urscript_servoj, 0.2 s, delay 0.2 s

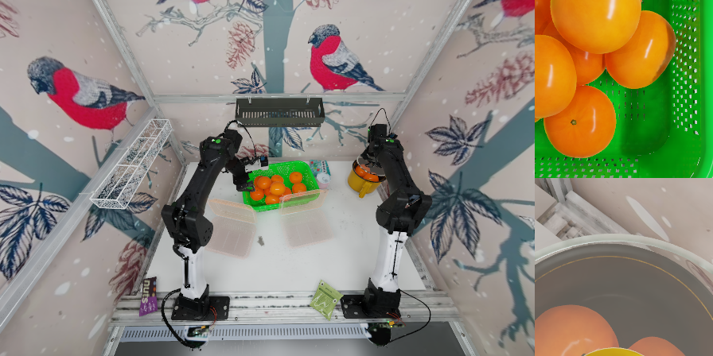R joints -7 133 137 -59 29 34, 554 -463 200, 43 -54 -72, -78 -63 1, 17. L joints -15 120 131 -84 21 63, 418 128 227, 15 -41 -90, -98 -17 -9, 91. Camera -50 58 804, 64 0 -77, -1 -100 -1
servoj([-0.1253, 2.3158, 2.3979, -1.0295, 0.5069, 0.5908]) # right
rq_move(209) # right
servoj([-0.2627, 2.0911, 2.2785, -1.4680, 0.3632, 1.1032]) # left
rq_move(6) # left

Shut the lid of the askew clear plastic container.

servoj([-0.1305, 2.3190, 2.3077, -0.9204, 0.5048, 0.5742]) # right
rq_move(226) # right
servoj([-0.1778, 1.7195, 1.9962, -1.5843, 0.4328, 1.0797]) # left
rq_move(4) # left
